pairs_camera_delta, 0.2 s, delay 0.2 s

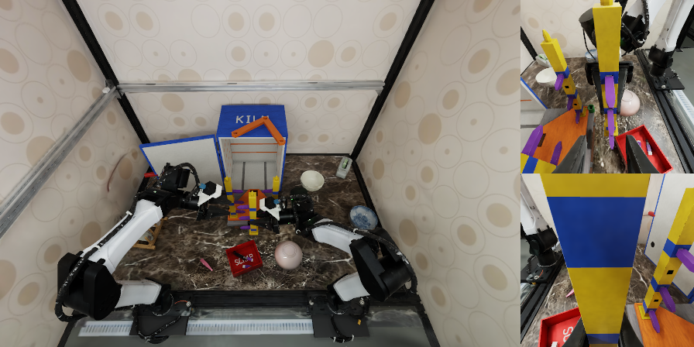R -23 162 789, -99 11 13, 0 -77 64, 22. L -113 114 737, 94 22 27, -1 80 -60, 37. Camera 907, 0 -64 -77

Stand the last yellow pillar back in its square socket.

R: position x=+1 y=+1 z=+3 rotation rx=-0.5 ry=+0.3 rz=+0.1 grip=-22 | L: position x=+10 y=-19 z=-30 rotation rx=-3.2 ry=-4.7 rz=+2.4 grip=+9
